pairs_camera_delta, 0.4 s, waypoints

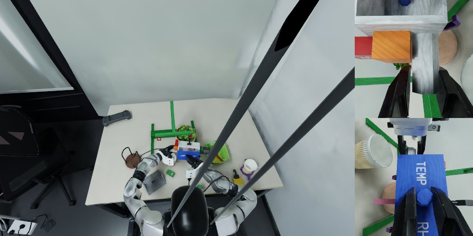R 58 220 896, -66 -39 64, 2 -86 -51, 16. L -25 186 986, 68 -33 66, -5 87 48, 24. Camera 1023, -1 -62 -78

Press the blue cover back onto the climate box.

R: position x=+1 y=-4 z=+8 rotation rx=-0.4 ry=+1.3 rz=+1.8 grip=-16 | L: grip=-24
